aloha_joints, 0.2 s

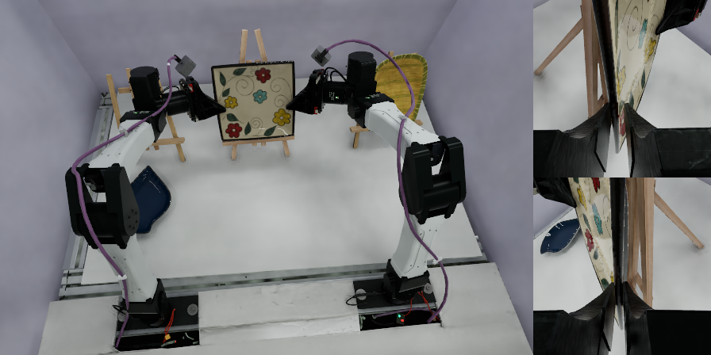R joints 9 113 88 3 -58 6, 481 -83 215, 35 92 -19, 82 -40 -41, 7. L joints -5 113 88 3 64 -5, 484 112 216, 33 -93 -17, -83 -37 41, 14. Camera -95 26 884, 47 -3 -88, -8 -100 -1
[-0.088, 1.969, 1.534, 0.055, 1.109, -0.086, 0.15, 0.148, 1.969, 1.539, 0.059, -1.010, 0.106, 0.07]

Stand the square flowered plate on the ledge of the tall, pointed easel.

[-0.086, 1.964, 1.540, 0.118, 1.129, -0.096, 0.00, 0.150, 1.959, 1.552, 0.094, -1.007, 0.101, 0.00]
